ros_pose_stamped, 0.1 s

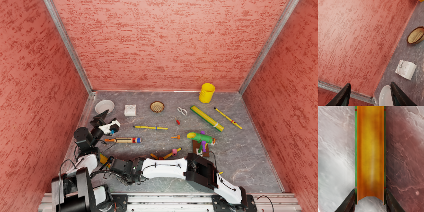R 133 235 23, 22 40 -89, 87 -49 0, 40. L 358 305 222, 92 -40 0, -19 -45 -87, 60. Camera -116 61 883, 63 -1 -77, 0 -100 1
right_pose: {position: {x: 0.1329, y: 0.2347, z: 0.0228}, orientation: {x: -0.837, y: -0.493, z: -0.204, w: 0.120}}
right_gripper: {position: 0.0395}
left_pose: {position: {x: 0.3576, y: 0.3049, z: 0.2221}, orientation: {x: -0.523, y: 0.474, z: -0.670, w: 0.228}}
left_gripper: {position: 0.0602}

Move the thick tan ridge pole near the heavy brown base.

right_pose: {position: {x: 0.1331, y: 0.2347, z: 0.0238}, orientation: {x: -0.838, y: -0.493, z: -0.203, w: 0.120}}
right_gripper: {position: 0.0605}
left_pose: {position: {x: 0.3577, y: 0.3049, z: 0.2222}, orientation: {x: -0.522, y: 0.474, z: -0.671, w: 0.229}}
left_gripper: {position: 0.0609}
